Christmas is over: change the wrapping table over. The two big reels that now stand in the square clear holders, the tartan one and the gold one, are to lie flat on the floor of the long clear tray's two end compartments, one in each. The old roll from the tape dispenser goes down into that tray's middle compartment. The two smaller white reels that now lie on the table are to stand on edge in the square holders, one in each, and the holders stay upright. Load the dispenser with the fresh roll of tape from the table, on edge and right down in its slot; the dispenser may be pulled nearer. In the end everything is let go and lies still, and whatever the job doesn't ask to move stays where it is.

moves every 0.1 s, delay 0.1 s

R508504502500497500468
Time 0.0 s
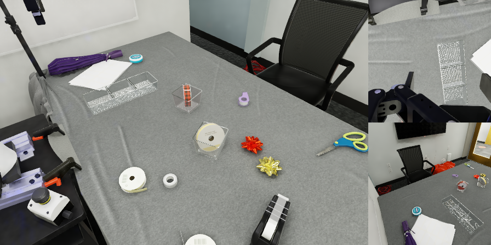C543 R395552418490599507461489591087e312482334

R516508504500494499468
R531515508500489499471
R545521511500485498481
R561529515500480498491
R573533519500476497500
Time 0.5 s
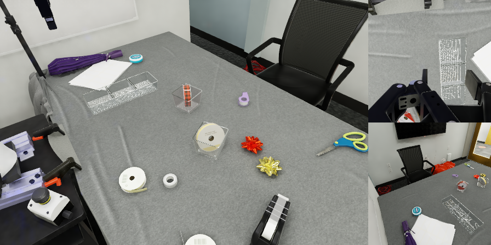C543 R404557420492599507450490586055e319479339

R581539523500473498500
R586543525499471498500
R589546526499471498500
R590548527498470497500
R590549527498470497500
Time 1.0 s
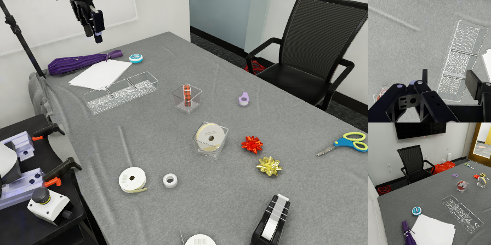C543 R431573427493600506424491565055e343474355

R590549527498470497500
R591550527499470497500
R591551526499470497500
R591552526499471497500
R591553526499471497500
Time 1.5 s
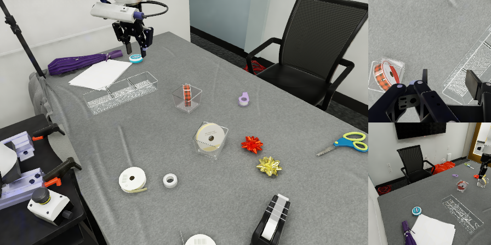C543 R460592435494600502406494533055e370481375

R588552525500473498500
R585551524500474498500
R575545523500477498500
R565539522501480498500
R552529518501484499500
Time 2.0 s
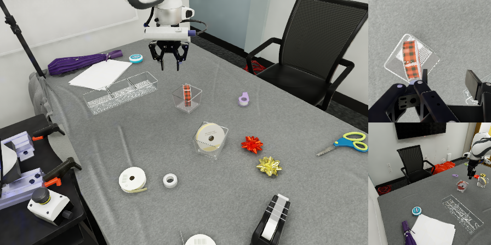C543 R485611442496600500400496504055e391497388

R542521514500487499500
R528510509500491500500
R518502506500494500500
R511497503500496500500
R507495501
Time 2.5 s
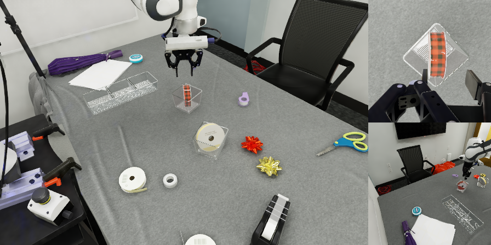C543 R494618446498600500400498494055e399507392

R505495500
R504496499
R504497499
R503499500
hold
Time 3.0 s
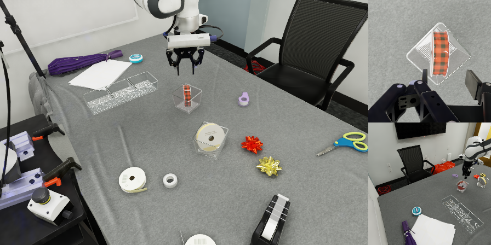C543 R496616446497600500400497492055e400508392

hold
hold
hold
hold
hold
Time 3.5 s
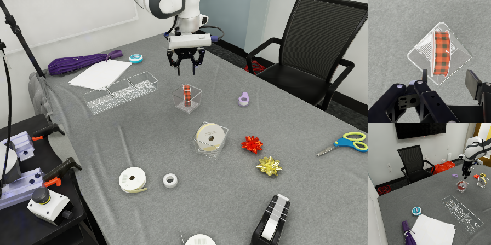C543 R496617446497600500400497492055e400509392

hold
R500510499500498498500
R501520498500496497500
R501530499501497496500
R500536500501498496500
R499537501501500497500
R500535501501501498500
R499528500
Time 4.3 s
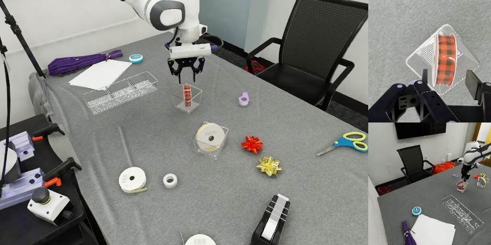C543 R496628446499600499401498489055e402512393

R498523499501502499500
R499514500
R500507501
R501502502501502498500
R501500502502502498500
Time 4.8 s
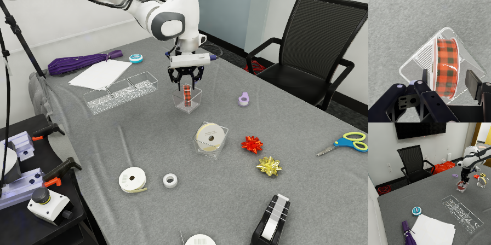C543 R495634445498600498401497489055e404515394

R502500502502502498500
R500501501501502498500
R498501500
R497501500
R497500499
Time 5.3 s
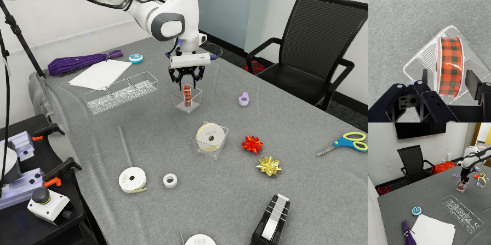C543 R496634446500600499400500490055e403515394

R497499499
R498498499
R498497499
R498497500
R498497500
R498498500
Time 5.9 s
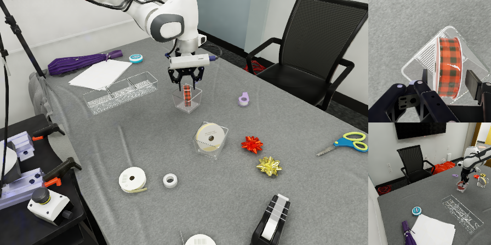C543 R496634446500600500400500491055e403515394

hold
hold
hold
hold
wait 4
R501500500500500500460
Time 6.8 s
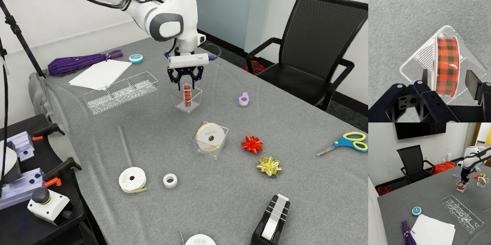C543 R495634446500600500400500491055e403514394

R501500500500500500460
R501500500500500500460
R501500500500500500460
R501500500500500500469
R501500500500500500471
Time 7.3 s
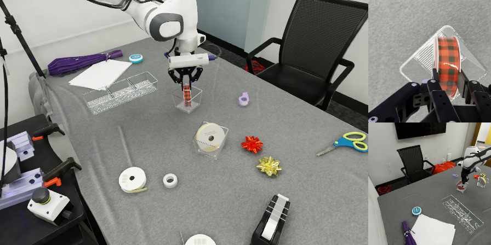C543 R495634446500600500400500491029e403514394

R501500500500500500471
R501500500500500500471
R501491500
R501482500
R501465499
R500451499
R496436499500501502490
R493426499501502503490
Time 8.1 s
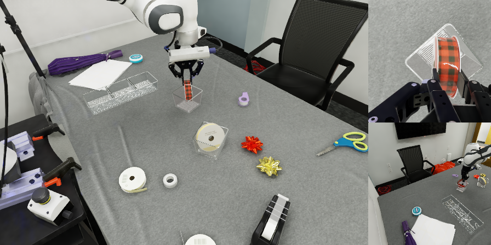C543 R496623447501600501400501491029e401510392

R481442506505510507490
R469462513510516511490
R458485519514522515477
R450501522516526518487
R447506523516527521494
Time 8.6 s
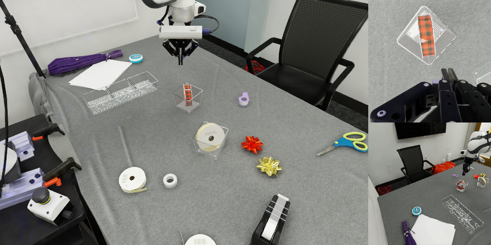C543 R487608453491598515401489511000e396502389

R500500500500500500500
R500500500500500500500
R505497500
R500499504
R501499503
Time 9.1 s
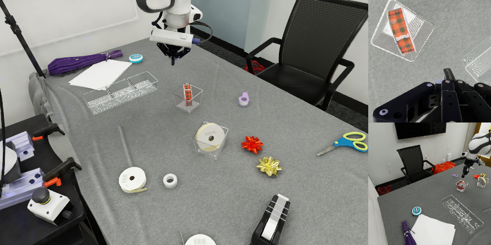C543 R483609455487597519403483518000e395500387

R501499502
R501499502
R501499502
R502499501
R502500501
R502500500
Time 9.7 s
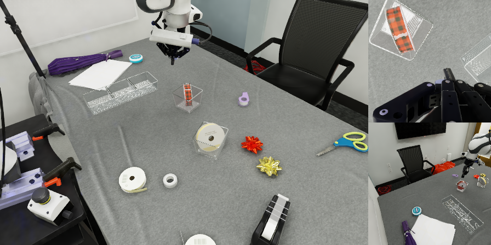C543 R483609455486597520403483518000e396500387

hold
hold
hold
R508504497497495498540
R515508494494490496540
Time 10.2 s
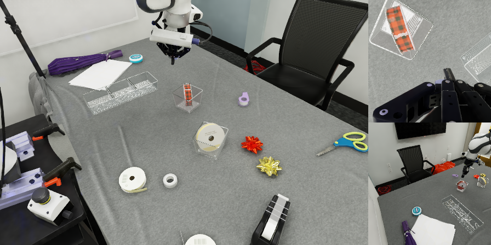C543 R483609455487597520403483517003e396501387

R522513491493486493540
R525517490492484492540
R527521488491482491533
R529522486490481490524
R528525486490481491515
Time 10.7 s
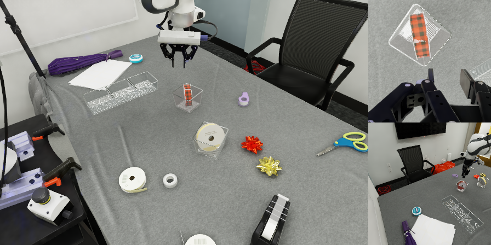C543 R490612451494599510400493503050e398504388

R526528487490483491505
R518535492493488494500
R511542496496492497500
R507543498497495498500
R507542498497496499500
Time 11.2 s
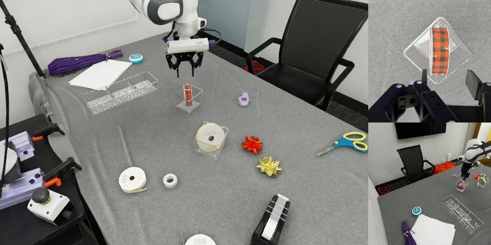C543 R495623448499600503400499492056e402510391

R506536498497497499500
R505530498497497499500
R505520498497497498500
R505512498498497498500
R506506498498497498500
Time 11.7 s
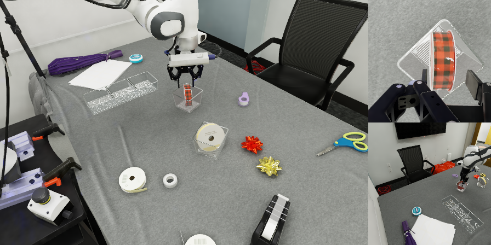C543 R495633448498600503400498492056e404515392

R505503498498497498500
R505503497498497498500
R504504497497497499500
R503504497498497499500
R502503499498498499500
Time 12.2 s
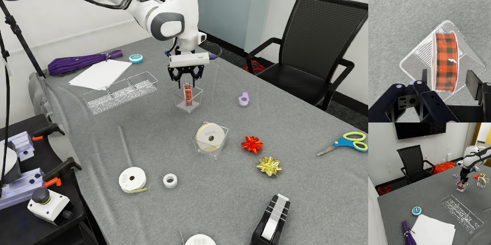C543 R496633448499600502400500491056e404515393

R501502499
R501501500
hold
hold
hold
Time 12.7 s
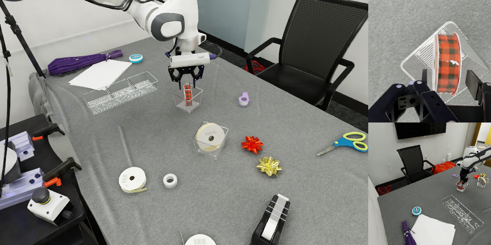C543 R496634448500600500401500490056e404516394

hold
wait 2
R499500500500500501460
R500500500500500501460
R499500500500500501460
R499500499500500501460
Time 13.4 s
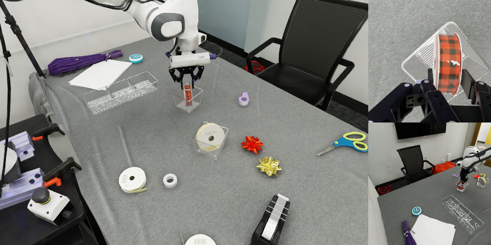C543 R496634448500600500401500490032e404516394

R499500499500500501468
R499500499500500501471
R499500499500500501471
R499500499500500501471
R499491499
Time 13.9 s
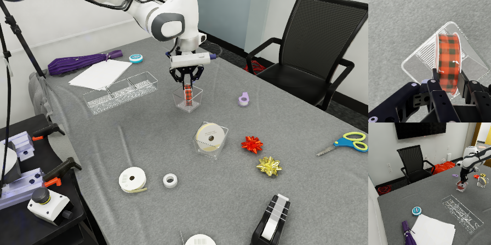C543 R496634448500600500401500490029e404516394

R499482500
R499465500
R499450500
R495433500501501500490
R492421500502502501490
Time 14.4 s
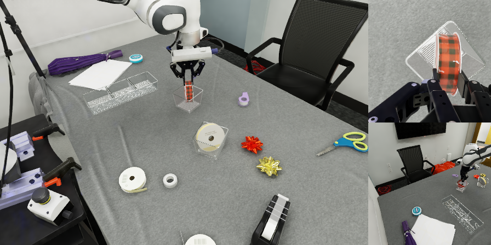C543 R498625448499600500401499490029e403513393

R478436507507510505490
R466456513512517509490
R453480521516525514490
R445496523517529518490
R441502523516531521490
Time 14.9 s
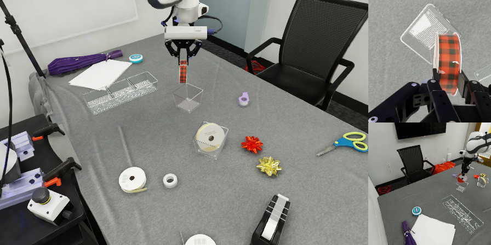C543 R490609454490598515401489507029e399505388

R441501524516531522490
R441497524515531523490
R442495523513531524490
R442494523512531525490
R443494522510530527490
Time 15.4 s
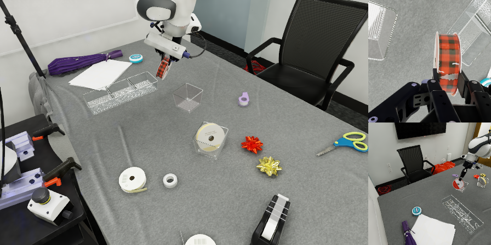C543 R472611465470587540417456534029e398502385

R444495521509529528490
R445495520508527529490
R448496517506524528490
R452496514505521527490
R461507510503516521490
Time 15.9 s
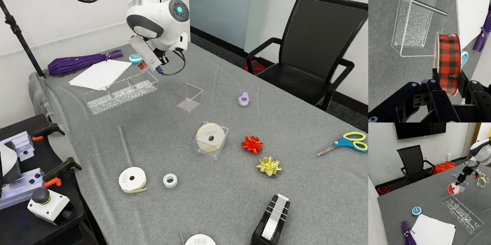C543 R455612475458568560450427547029e399501383

R469518507501513516490
R479524503500509511490
R486526501499507507490
R493519500499505504490
R497511500499505502490
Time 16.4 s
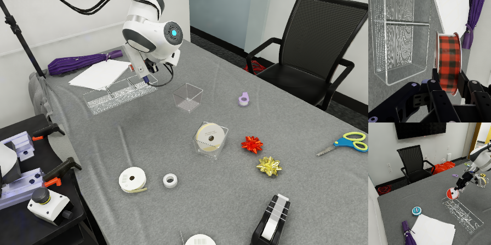C543 R447620476453561564464421549029e400503383

R499504501499504500490
R501500501499504500490
R500500501499504499490
R501500501499504499490
R499500500499503500490
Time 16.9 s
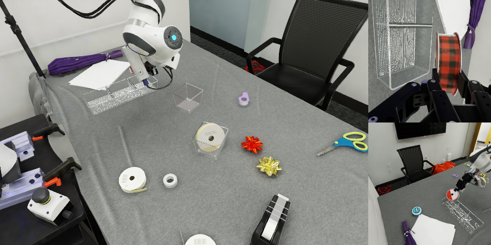C543 R448621477454561565465421549029e401504383

R497500498
R496500497
R497499497
R497498498
R498497499
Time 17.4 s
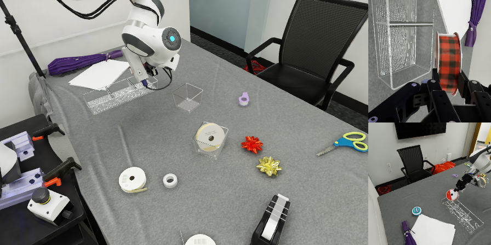C543 R447621476455561565466421550029e401504383

R499496499
R499497500
hold
hold
hold
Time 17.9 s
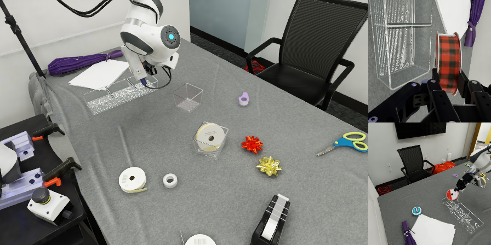C543 R447620476455561565466421551029e400503383

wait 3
R504512505501500498490
R506523510503501495490
R505533511503500496490
R501540511502499497490
R500539509
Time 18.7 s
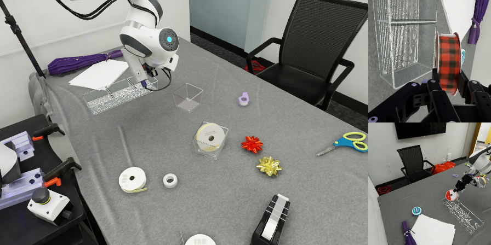C543 R447626477458562566465422551029e402505384

R502535509
R504529510502499499490
R506525510503499499490
R504521508502499500490
R502519506501498501490
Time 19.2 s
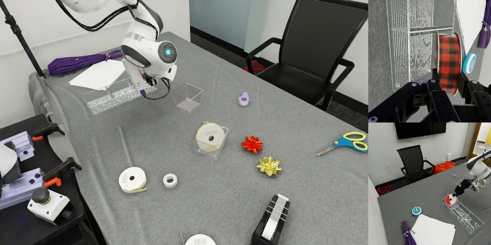C543 R445635478457562566466422552029e404510385

R501515505
R501513504
R502511504
R502510504
R502509504
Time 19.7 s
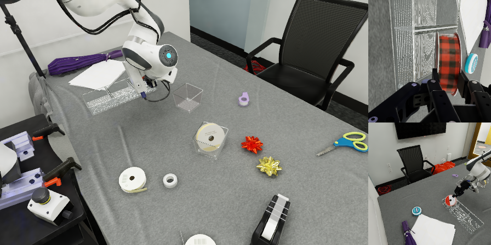C543 R445636478457562566467421552029e406512386

R502509504
R502508504
R503506502
R503503500
R502500499
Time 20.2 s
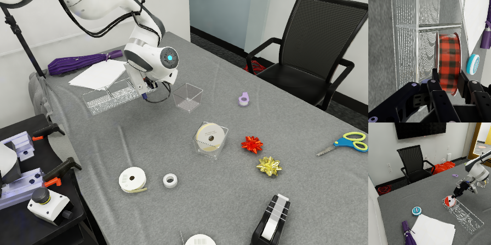C543 R445639479456562566466421551029e406514387

R500497498
R500497499
R499497499
R499497499
R499498499
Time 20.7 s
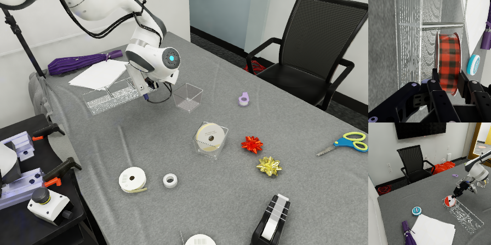C543 R446639479456561565465421551029e407515387

R499498499
R499498499
R499498499
R499498499
R499498499500501500514
R499498499500501500510
R499498499500501500510
R499499499
R502493493
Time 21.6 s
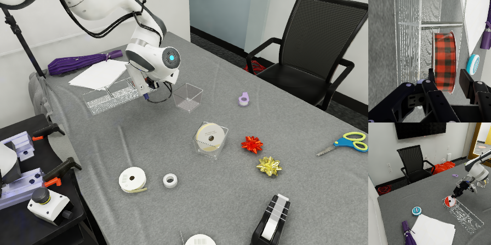C543 R446639479456561565465421551039e406514387

R505487488
R504480486497500499500
R502475487495500498500
R493476495490500495500
R485479503485501493500
